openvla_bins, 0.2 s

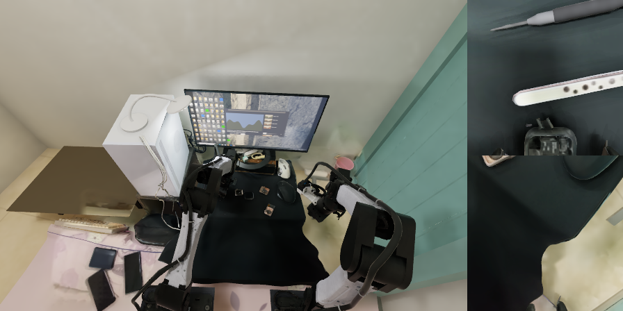R 303 221 817, -15 45 88, 79 -48 38, 12. L -68 168 1019, -22 56 80, 30 -74 60, 58. Camera 930, -1 -63 -78

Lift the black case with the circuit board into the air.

128 128 128 128 128 128 32 127 131 131 128 128 128 161
